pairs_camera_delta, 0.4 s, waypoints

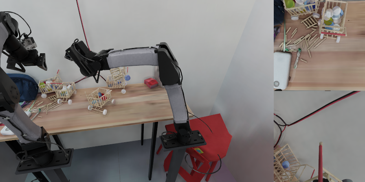R -215 -156 738, -13 -38 91, 35 -88 -32, 6. L -472 -103 675, -5 46 89, 99 -9 11, 92. Camera 610, 0 -81 -58

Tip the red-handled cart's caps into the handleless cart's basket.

R: position x=+51 y=-32 z=-6 rotation rx=-3.5 ry=-10.5 rz=+15.5 grip=-6 | L: position x=+0 y=+0 z=+0
